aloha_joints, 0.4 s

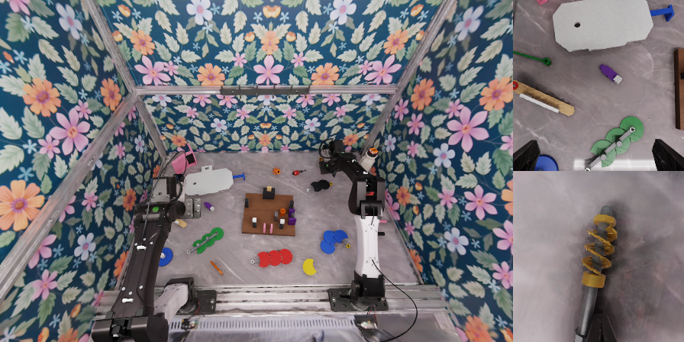R joints -1 144 123 -37 1 -8, 607 -322 14, 49 -2 -87, 10 -99 8, 0. L joints 5 59 60 -56 3 3, 270 316 211, 57 0 -82, 0 -100 0, 94. Camera -119 62 883, 64 -1 -77, -1 -100 0
[0.080, 1.023, 1.051, -0.970, 0.053, 0.049, 1.00, -0.026, 2.521, 2.145, -0.652, 0.018, -0.144, 0.00]

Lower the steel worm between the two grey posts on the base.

[0.080, 1.023, 1.051, -0.970, 0.053, 0.049, 1.00, -0.029, 2.494, 2.131, -0.663, 0.017, -0.151, 0.00]
